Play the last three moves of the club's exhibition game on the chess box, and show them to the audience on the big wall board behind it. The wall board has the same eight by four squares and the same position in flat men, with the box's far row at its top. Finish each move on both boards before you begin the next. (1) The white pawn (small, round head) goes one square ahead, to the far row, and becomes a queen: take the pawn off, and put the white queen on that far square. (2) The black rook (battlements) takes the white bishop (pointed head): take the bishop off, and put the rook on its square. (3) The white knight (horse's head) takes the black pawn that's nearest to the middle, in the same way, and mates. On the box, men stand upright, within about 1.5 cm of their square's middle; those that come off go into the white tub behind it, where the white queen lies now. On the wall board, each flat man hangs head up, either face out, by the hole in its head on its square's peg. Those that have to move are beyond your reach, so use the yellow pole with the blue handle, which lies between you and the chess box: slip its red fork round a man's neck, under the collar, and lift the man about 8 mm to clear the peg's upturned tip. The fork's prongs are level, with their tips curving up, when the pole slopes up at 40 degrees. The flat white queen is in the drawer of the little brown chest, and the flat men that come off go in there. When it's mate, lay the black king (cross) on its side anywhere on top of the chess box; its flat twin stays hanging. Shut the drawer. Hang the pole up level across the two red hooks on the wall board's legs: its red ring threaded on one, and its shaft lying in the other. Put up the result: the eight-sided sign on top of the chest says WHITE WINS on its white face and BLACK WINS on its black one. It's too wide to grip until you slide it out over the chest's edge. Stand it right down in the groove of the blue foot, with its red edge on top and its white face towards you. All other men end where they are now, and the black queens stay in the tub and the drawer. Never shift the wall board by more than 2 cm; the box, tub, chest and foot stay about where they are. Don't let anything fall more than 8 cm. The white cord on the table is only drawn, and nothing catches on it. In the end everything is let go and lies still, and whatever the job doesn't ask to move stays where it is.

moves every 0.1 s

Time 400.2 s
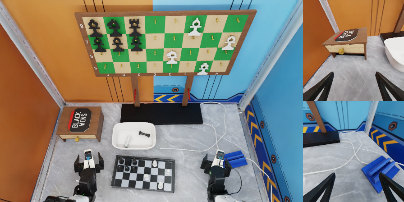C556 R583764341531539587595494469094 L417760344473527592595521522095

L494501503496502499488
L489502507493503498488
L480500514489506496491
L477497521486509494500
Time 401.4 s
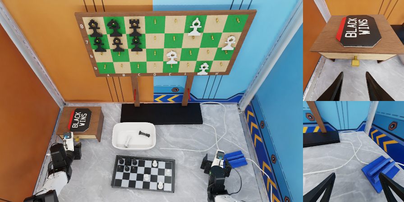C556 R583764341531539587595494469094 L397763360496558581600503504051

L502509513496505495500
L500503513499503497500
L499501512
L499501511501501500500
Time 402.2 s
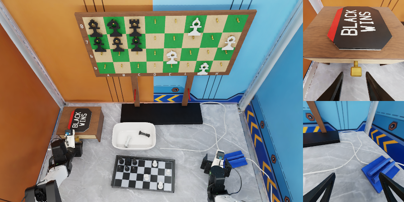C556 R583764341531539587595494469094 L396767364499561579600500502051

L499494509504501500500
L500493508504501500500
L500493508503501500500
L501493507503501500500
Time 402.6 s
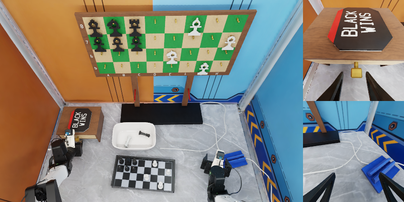C556 R583764341531539587595494469094 L396767365499561580600500502051

L500494507503501500500
L500494507503501500500
L500494507503501500500
L500494507503501500500
L500494507503501500500
L501495506
L501496504
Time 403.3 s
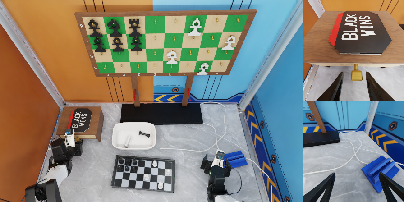C556 R583764341531539587595494469094 L396766366499559581600500501051

L501498502
L501499501
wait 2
L501499501500501500492
L501499501500501500492
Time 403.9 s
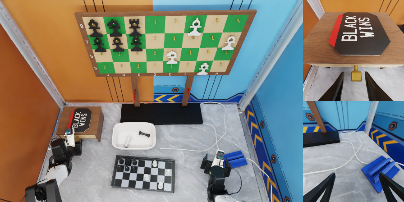C556 R583764341531539587595494469094 L396766366499558581600500501046

L501500501500501500484
L500501500499500500484
L500501500499500500484
L500501500499500500484
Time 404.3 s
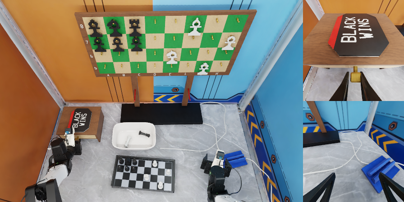C556 R583764341531539587595494469094 L397765367500558581600500500023

L500501499499500500485
L498501499499499500487
L498501499499499500492
L498501499499499500492
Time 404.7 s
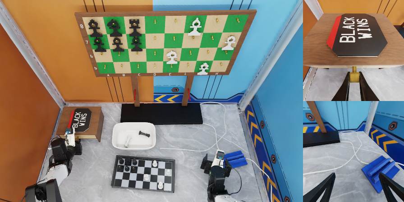C556 R583764341531539587595494469094 L397765367501558581600499499021

L499501499499499500492
L499502499
hold
L499501499
L499501499
L498501499
L498501499
L499501499
hold
L499502499
L498501499
L498501499
hold
L501504485499500500490
L502507471498501499490
L503507457
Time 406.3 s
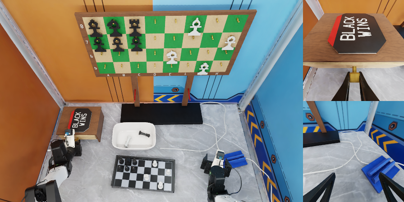C556 R583764341531539587595494469094 L397765364501557582600499500021

L504507447497501498490
L504507459497501499490
L504508460496501498490
L505510457495501498490
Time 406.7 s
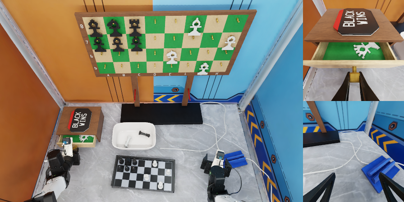C556 R583764341531539587595494469094 L397765352501558582600499500021

L505510459495501498490
L505510457495501497490
L505510460496501497490
L506510459496501497490
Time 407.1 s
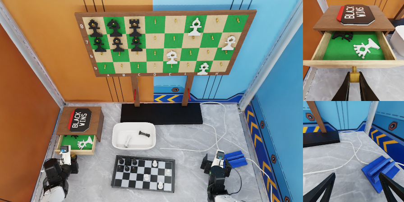C556 R583764341531539587595494469094 L397765342501558582600499500021

L506509463496501497490
L506509468496501497490
L506509472496501497490
L506509476496501497490
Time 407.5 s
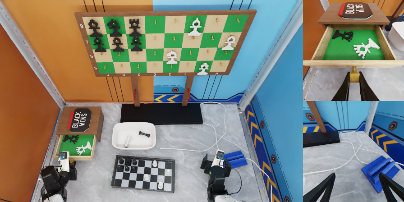C556 R583764341531539587595494469094 L397765335501558581600499500021

L503504486498500499490
L500499495499500500490
L500499497
L500499497
L500499497
L500499497
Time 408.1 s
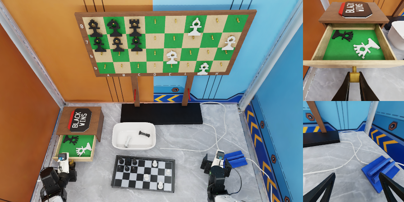C556 R583764341531539587595494469094 L397765334501558581600499499021

L500499497
L500499497
L500500498
hold
